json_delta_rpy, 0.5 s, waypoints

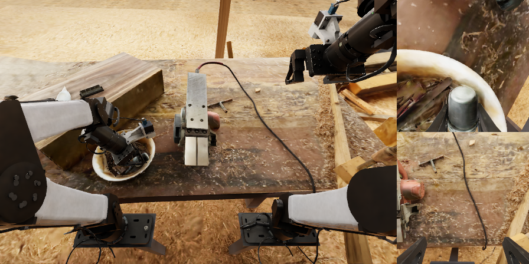R 276 -275 318, 49 0 -87, 0 -100 0, 95. L 204 196 55, 5 -40 -92, -83 -53 18, 34. Camera -85 1 561, 63 -1 -78, -1 -100 1

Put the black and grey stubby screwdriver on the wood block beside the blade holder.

{"right": {"position": {"x": 0.0, "y": 0.1, "z": 0.1}}, "left": {"position": {"x": 0.0, "y": 0.0, "z": 58.0}, "rotation": {"roll": 0.2, "pitch": -0.3, "yaw": 0.3}, "grip": 0.00}}
